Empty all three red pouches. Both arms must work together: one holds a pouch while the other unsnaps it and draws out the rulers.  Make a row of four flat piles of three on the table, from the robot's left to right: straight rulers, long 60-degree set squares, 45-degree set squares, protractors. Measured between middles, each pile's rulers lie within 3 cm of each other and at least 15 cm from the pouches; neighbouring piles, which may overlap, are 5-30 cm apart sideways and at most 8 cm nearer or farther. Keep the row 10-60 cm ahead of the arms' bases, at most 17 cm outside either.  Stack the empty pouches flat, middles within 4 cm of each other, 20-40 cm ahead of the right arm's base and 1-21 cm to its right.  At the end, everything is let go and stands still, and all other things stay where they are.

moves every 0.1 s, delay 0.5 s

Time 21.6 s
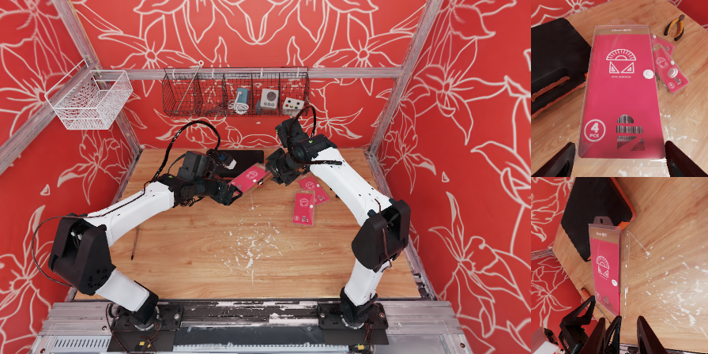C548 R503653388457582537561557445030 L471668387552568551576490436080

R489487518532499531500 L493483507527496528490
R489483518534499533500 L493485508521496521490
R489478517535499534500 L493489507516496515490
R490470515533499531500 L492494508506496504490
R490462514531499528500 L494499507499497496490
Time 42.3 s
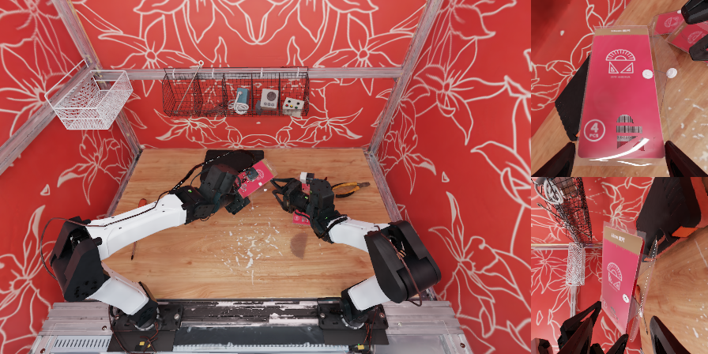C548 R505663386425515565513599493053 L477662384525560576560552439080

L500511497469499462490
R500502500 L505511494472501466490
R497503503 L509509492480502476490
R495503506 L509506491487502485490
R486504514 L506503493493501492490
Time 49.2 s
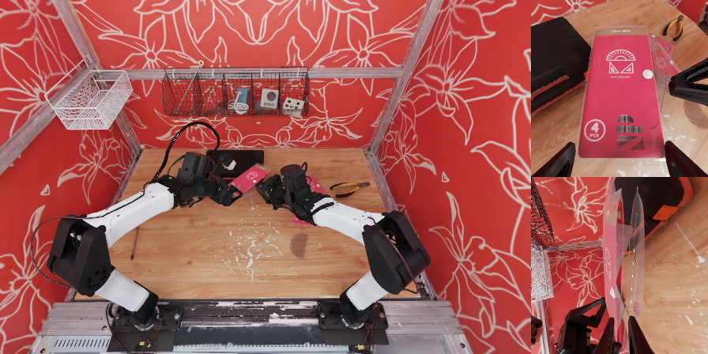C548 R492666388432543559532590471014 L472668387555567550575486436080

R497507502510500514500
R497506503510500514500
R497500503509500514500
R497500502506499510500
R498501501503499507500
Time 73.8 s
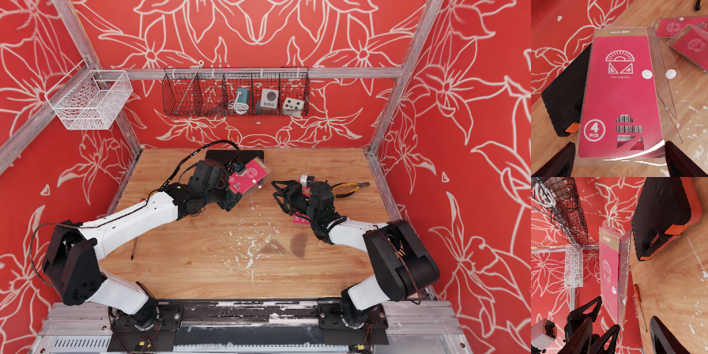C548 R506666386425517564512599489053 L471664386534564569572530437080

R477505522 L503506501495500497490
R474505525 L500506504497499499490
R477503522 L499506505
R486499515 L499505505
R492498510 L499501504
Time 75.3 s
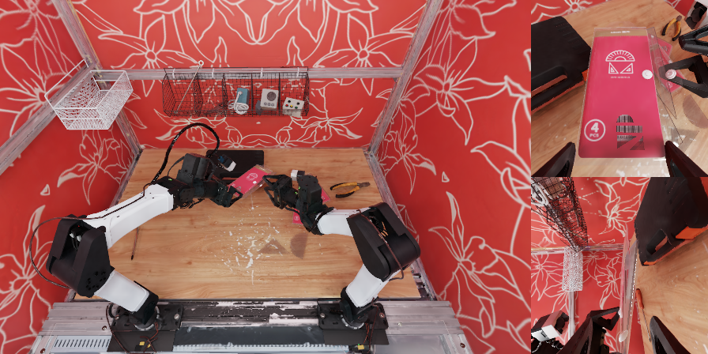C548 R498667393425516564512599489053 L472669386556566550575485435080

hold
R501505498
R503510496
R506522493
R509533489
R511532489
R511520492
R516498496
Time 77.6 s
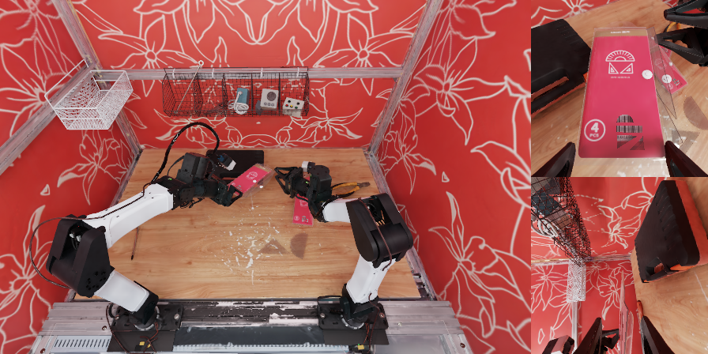C548 R508667405427514567510599490035 L472668387556566550575486435080

R499503498500498499494
R500501499500499500494
R500501499500500500494
R501501500499500500495
hold
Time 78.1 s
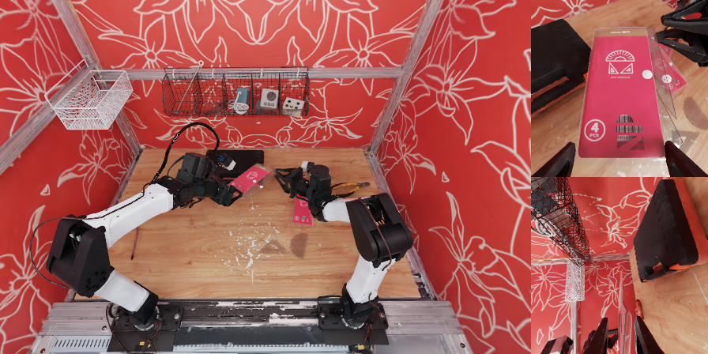C548 R508668405426516566511599489024 L472668387556566550575486435080

hold
hold
hold
hold
R499500502
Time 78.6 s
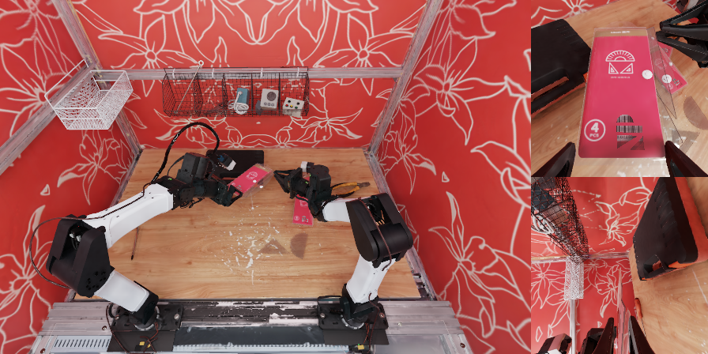C548 R508668405426516565512599489014 L472668387556566550575486435080

R497500503
R495500505
R494499506501500500500
R494499505
R495499504
R497499503
R498499502
R498499501
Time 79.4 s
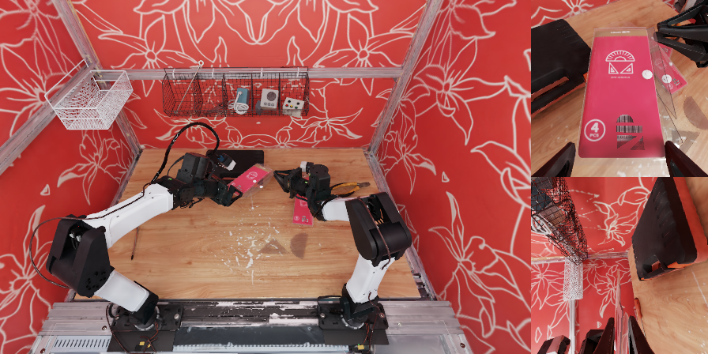C548 R507668405425516565512599489014 L472668387556566550575486435080

R498499501
R498499501
R498499501
R499498501
R500498501
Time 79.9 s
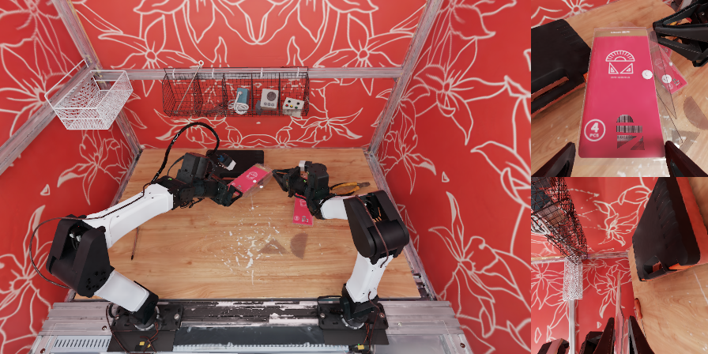C548 R506668406425516564512599489014 L472668387556566550575486435080

R501498501
hold
hold
R500499500501500501495
R500499500501500501495
R500499500501500500495
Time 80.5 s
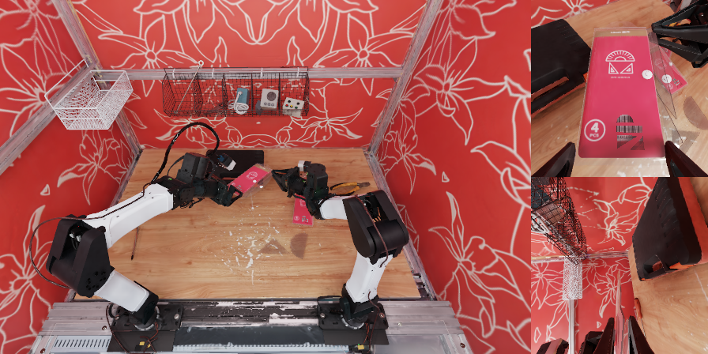C548 R506669406425516564512599489014 L472668387556566550575486435080

R500500500500500500495
R500501500499500500495
hold
hold
hold
hold
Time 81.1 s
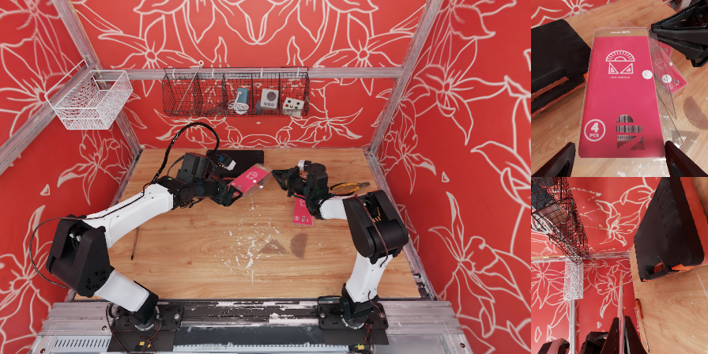C548 R506668407425515564512599490004 L472668387556566550575486435080

hold
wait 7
R502501496
R503501492
R509499485
R515498477
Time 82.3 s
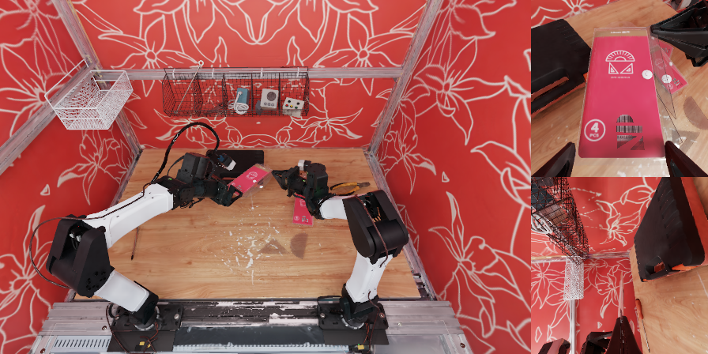C548 R506668407425515564511599490001 L472668387556566550575486435080

R526494472
R535491472 L500499502
R536490477 L500499502
R530491479502498500500
R515493483503496500500
R506496485502496500500
R501497489502496500500
R500496491503497500500
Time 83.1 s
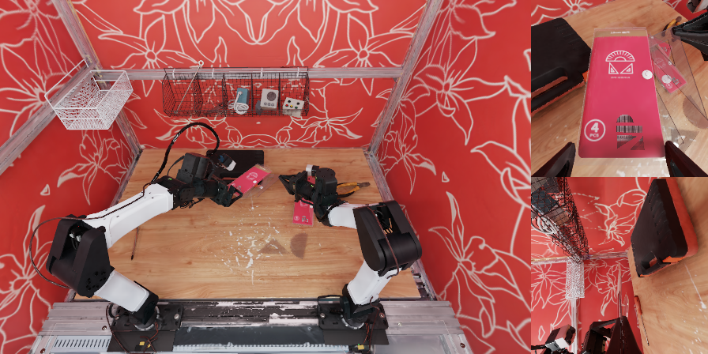C548 R514667400427517566511599487001 L472668386556566550575486435080

R501495492503498500500
R502495493504498500500
R502495493504499500500
R501494494504499500500
R500492497504499500500
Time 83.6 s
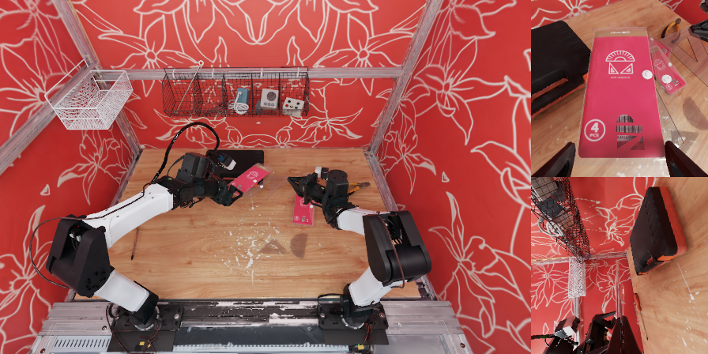C548 R519666397426517565511598486001 L472668387556565550575486435080

R500493500503499500500
R500496501
R500498501
hold
hold
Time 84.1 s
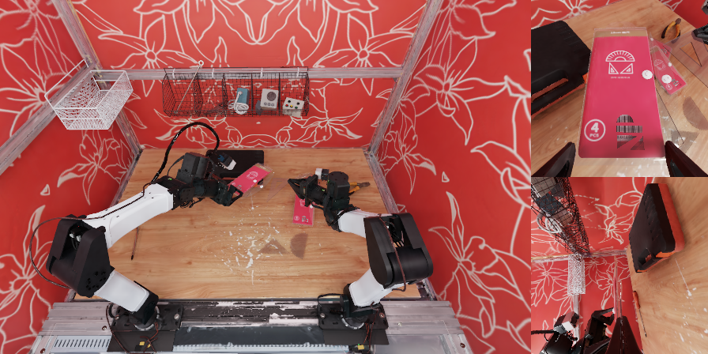C548 R520666395425517564511599487001 L472668387556565550575486435080

R498507492497501499500
R496514483493502497500
R492532464485503494500
R488548448477504490500
R485562439470505488500
R486569437467507486500
R478568443467509486500
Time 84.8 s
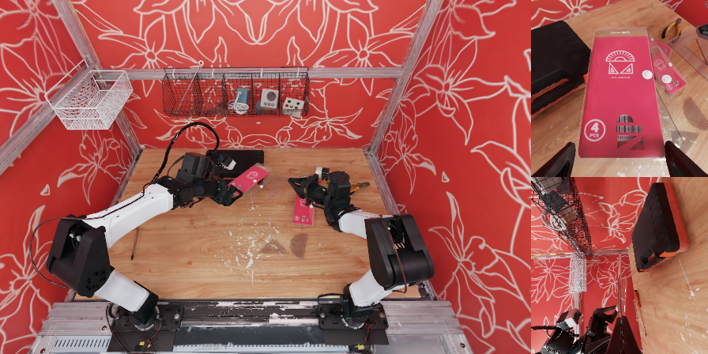C548 R520665394425516564511599489001 L472668387556565551575486435080

R469565448468511487500
R463559462473511488500
R464556475477513489500
R477553496484514491500
R484541510491513495500
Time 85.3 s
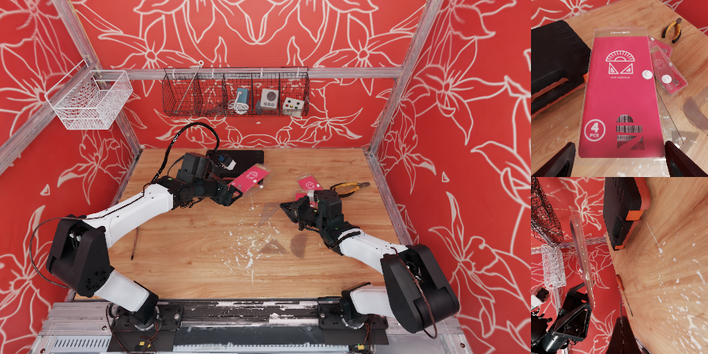C548 R511677372426536557522593470001 L472668387556566551575486435080

R493525516498512499500
R495515515500509501500
R497506511502506502540
R498505507501505501540
R500507504500504500525
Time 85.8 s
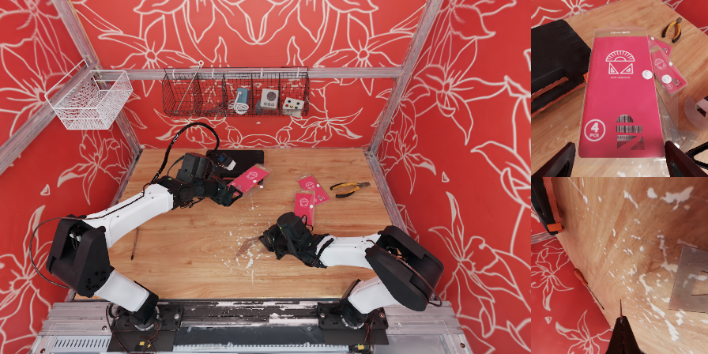C548 R494698356434561544534576445001 L472668387556566550575486435080

R502509502498504498500
R503511500497503498500
R504512500497503497500
R503511499497503497500
R504512499497503497500
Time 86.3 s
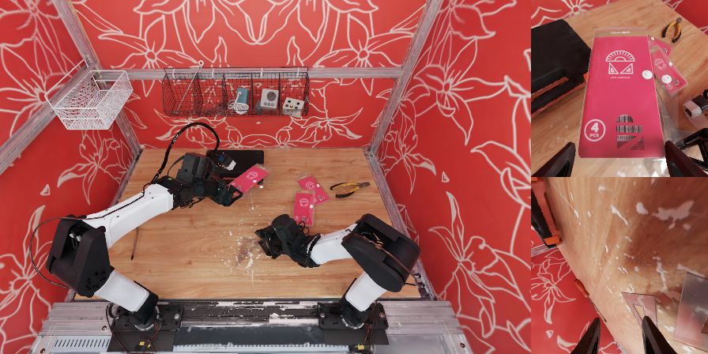C548 R492702360436559549529577444040 L472668387556566550575486435080

R503510499498503497500
R502507499498502498500
R502504499
R502502499
R501502499
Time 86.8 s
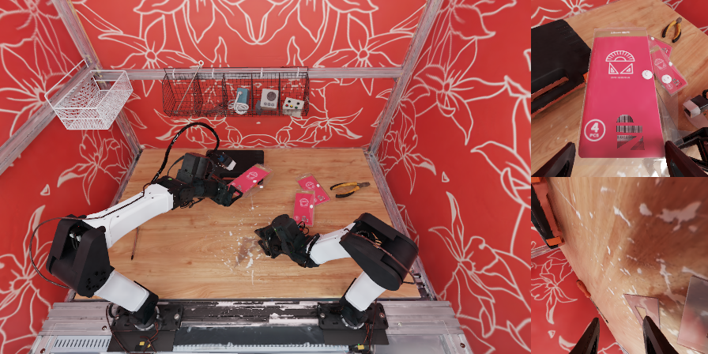C548 R492703361436560549529577443041 L472668387556566550575486435080

R501502499
hold
hold
hold
hold
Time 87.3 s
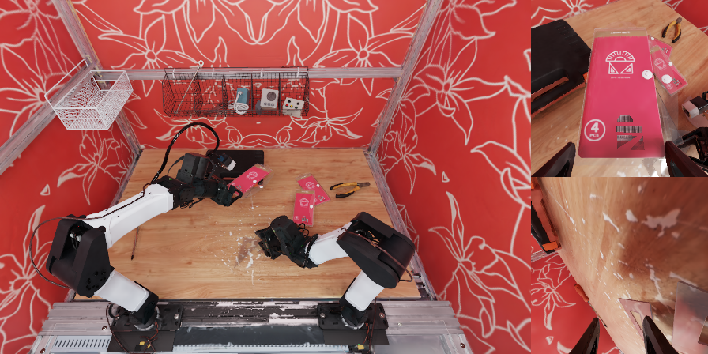C548 R493704361438561550528576442041 L472668387556566550575486435080

hold
R502499497
R505498494
R512493487
R518486482
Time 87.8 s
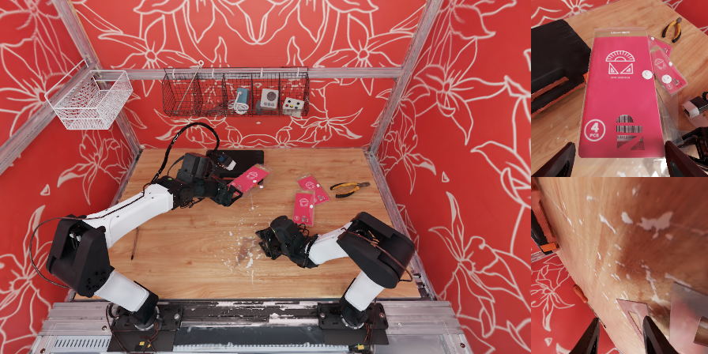C548 R493705360439562549529575441041 L472668387556566550575486435080

R520471483502499501500
R521461487
R521462508505497498468
R521467528508495496468
R518470552512492494484
R512469562516488495500
R502469563517486496500
R495467559518485497500
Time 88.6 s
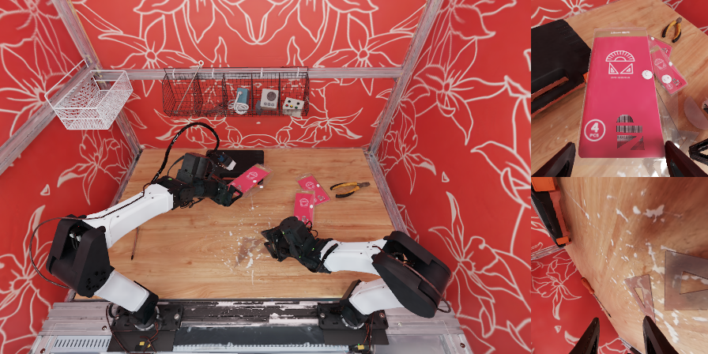C548 R499694356437558551527578444033 L472668387556566550575486435080

R482466547515486499500
R474466537513488500500
R475471523509492501500
R482478513505494500500
R489486504503496500500
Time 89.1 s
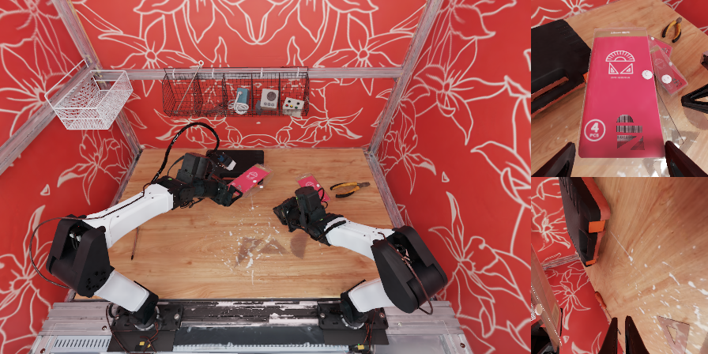C548 R507684380440555558532583454009 L472668387556566550575486435080

R494491502502496500500
R496495500501497500530
R496496500501497500530
R496494501502497500516
R495493502503497501500
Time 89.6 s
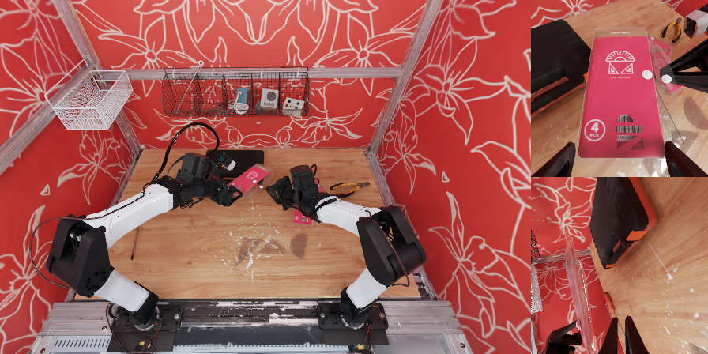C548 R501675393435549558535587465009 L472668387556566550575486435080

R496493501503497501500
R497495501502498501500
R497495501
R498496501
R499497501
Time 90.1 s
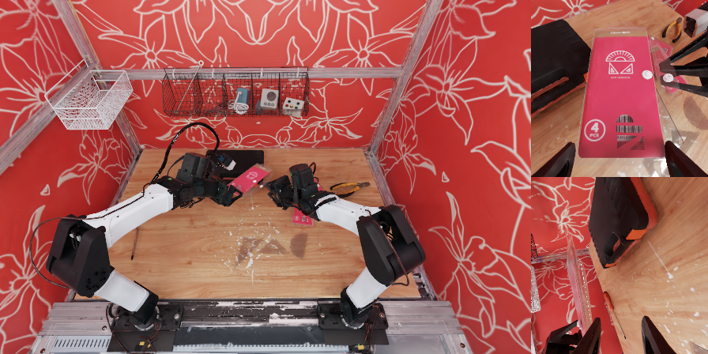C548 R500674393435550558536586465038 L472668387556566550575486435080

R499498501
R499497501
R499498501
R499498501
R499498501
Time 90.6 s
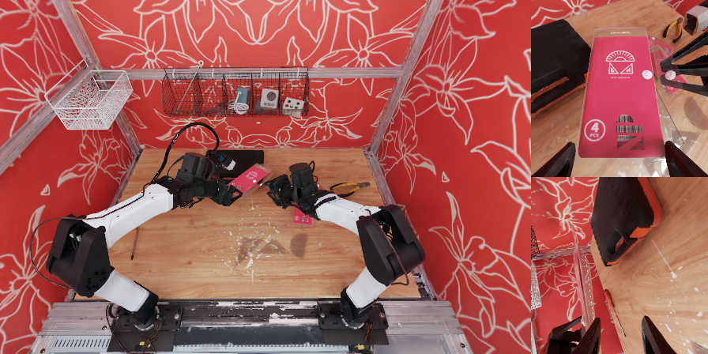C548 R500674393434549557537587467038 L472668387556566551575486436080

hold
hold
hold
hold
hold
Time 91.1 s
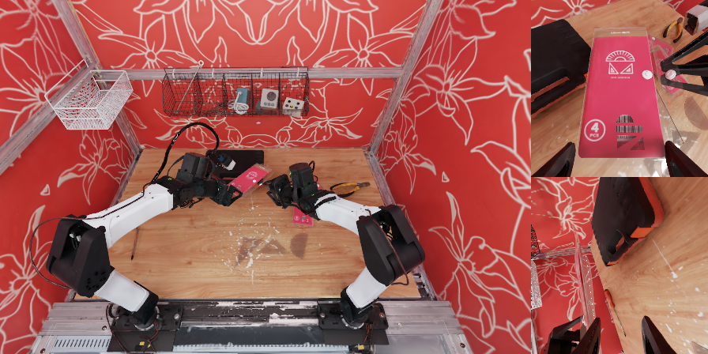C548 R499673393434549557536587467038 L472668387556566551575486436080

hold
hold
hold
R505502495
R510503491
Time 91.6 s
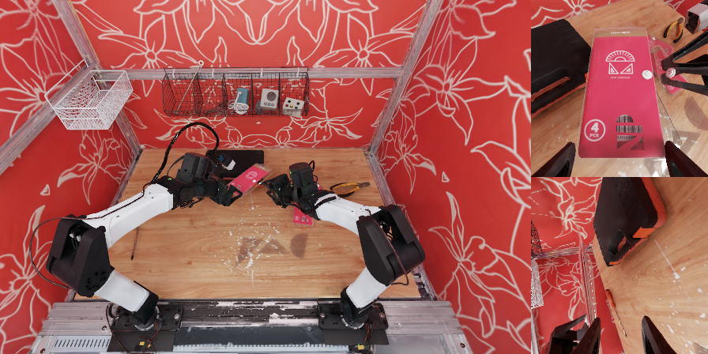C548 R499673393434548557536588468038 L471668387556566551575486436080

R517501485502500502515 L501498499503500502490
R524500479504500504515 L501496499506500505490
R522489481510500511508 L500490500515500516490
R517477488517501517500 L500483500524500525490
R510472493519500519500 L499477500530499531490
R506469495519500520500 L495472503534497533490
R505471498515501516500 L491472507533495532490
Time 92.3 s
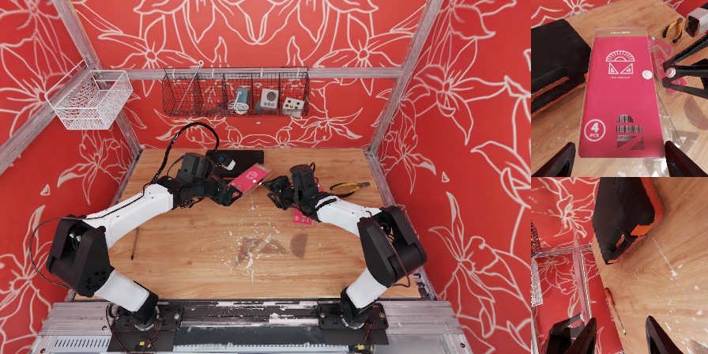C548 R500674390433548557536588468049 L472668387556566551575486436080

R505476499511501511500 L489473509532494530490
R506485499505501507500 L488476510526494524490
R507495498502501504500 L488478510521494518490
R507501497 L487483509513494508490
R507504497 L489487508506494501490
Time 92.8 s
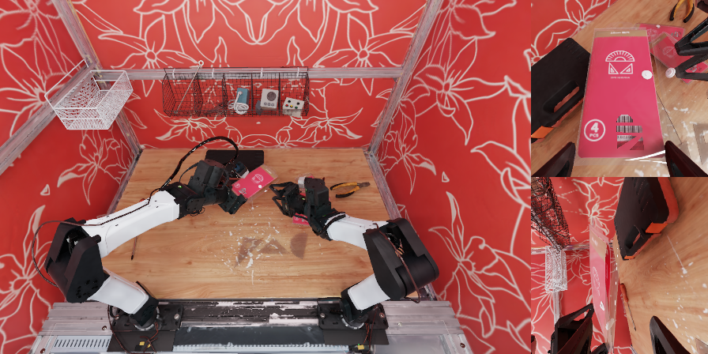C548 R505670386426526562520597483053 L477666383541566563569523431080

R507506497497502501500 L489495508494495488490
R506505497 L490501508484496478490
R504501498 L490506508475496467490
R502498499 L495509504469497461490
R502498500 L502508500470499462490
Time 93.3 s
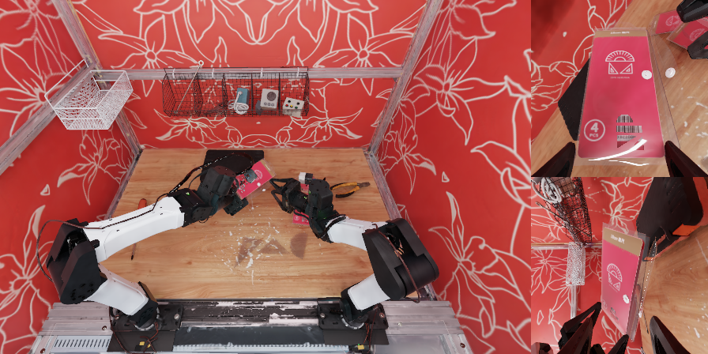C548 R505664387425515564512599492053 L476663383526559577560553440080

L507508497473501467490
R497503503 L510506495481502477490
R494504506 L510502495488502486490
R485505514 L507499496494501492490
R477506522 L504499499497500496490
